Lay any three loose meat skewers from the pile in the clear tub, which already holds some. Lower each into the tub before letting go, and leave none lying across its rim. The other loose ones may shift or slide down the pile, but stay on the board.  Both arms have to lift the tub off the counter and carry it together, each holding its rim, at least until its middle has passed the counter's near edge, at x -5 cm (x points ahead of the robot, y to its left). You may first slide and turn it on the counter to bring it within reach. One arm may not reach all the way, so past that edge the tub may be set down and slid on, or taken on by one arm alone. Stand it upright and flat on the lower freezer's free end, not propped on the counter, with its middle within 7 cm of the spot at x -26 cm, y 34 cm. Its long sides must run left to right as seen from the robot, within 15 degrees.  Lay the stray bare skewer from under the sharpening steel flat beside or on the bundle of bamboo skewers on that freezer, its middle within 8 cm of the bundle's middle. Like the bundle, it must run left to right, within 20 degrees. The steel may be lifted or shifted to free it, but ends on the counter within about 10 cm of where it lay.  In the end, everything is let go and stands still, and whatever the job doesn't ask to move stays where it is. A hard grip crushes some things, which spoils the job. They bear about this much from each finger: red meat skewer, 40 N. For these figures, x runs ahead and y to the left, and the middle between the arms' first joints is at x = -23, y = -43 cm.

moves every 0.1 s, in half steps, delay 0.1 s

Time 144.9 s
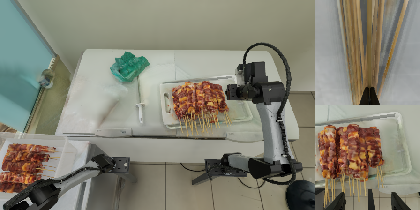C562 R587668351501585552600500499060 L358765208483598502509499600003

L500500500500500500498
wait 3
L500498500500500500540
L500496500500500500540
L500472500500500500540
L500448500500500500529
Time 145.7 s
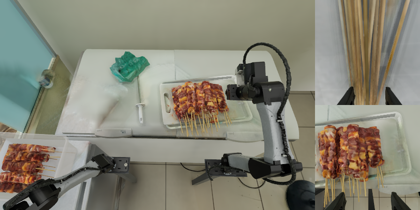C562 R587668351501585552600500499060 L358765208482598502509500600045

L504408500500500500521
L504368498498500502508
L504334494494500506500
L510322494494500506500
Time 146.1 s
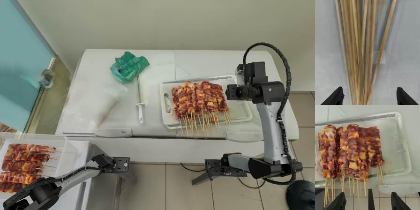C562 R587668351501585552600500499060 L360758209485599504508497600069

L524330505
L537344516
L541368524
L539384526
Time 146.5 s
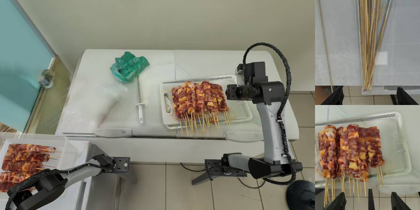C562 R587668351501585552600500499060 L361736208482598501507500600070

L527416521
L517442517
L510460510
L504464506
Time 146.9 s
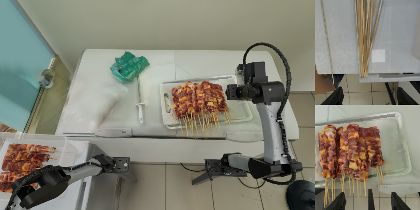C562 R587668351501585552600500499060 L365728210484599503507498600070

L502464502496504504500
L500466500494504506500
L498472498496502506500
L498484498
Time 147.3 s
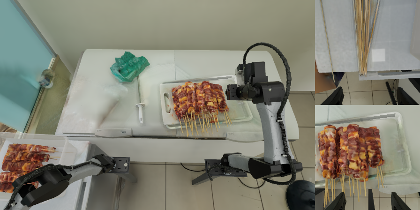C562 R587668351501585552600500499060 L365724210483599502508499600070

hold
L498508502
L498508504
L498508502
L498508502
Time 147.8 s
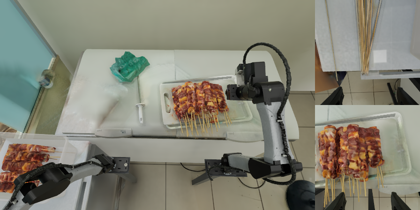C562 R587668351501585552600500499060 L365722210482598501508500600070

L498508502
L500508502
L500508500
L500508500
L500508500
L500508500
L500508500
L500508500
L500506500
L500506500
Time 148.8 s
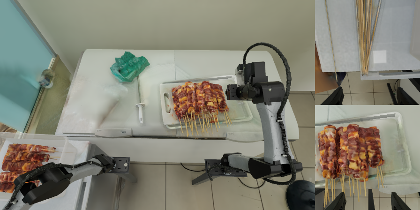C562 R587668351501585552600500499060 L365722210482598502508500600070

L500504502
hold
hold
hold
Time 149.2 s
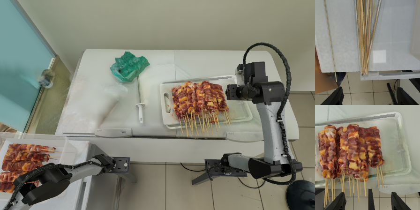C562 R587668351501585552600500499060 L365723210482598502508499600070

hold
hold
hold
hold
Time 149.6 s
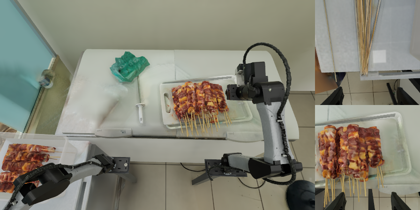C562 R587668351501585552600500499060 L365723210482598502508499600070

hold
hold
hold
hold
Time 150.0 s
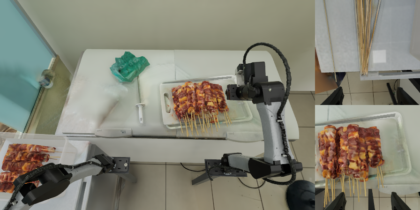C562 R587668351501585552600500499060 L365723210482598502508499600070

hold
hold
hold
hold
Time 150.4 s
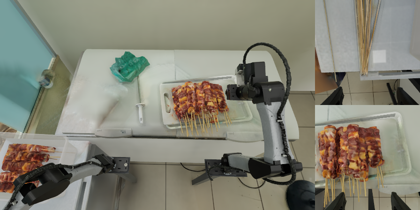C562 R587668351501585552600500499060 L365723210482598502508499600070

done
